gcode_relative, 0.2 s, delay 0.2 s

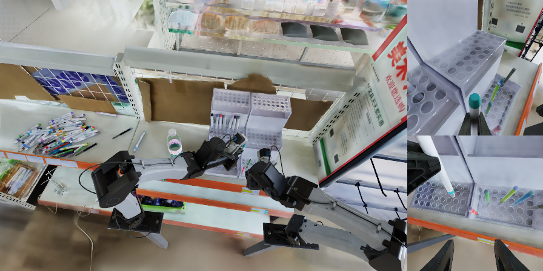R 185 -135 147, 61 23 -76, 14 -97 -19, 48. L 264 -80 179, 53 -75 -38, -82 -58 0, 9. Camera -157 44 926, 54 3 -84, 9 -100 2

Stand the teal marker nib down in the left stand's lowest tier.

T1 G91 G1 X0.0 Y0.0 Z0.0 A0.0 B0.0 C0.0 S48.7
T2 G91 G1 X0.3 Y-0.1 Z1.2 A-0.1 B0.0 C0.1 S2.9
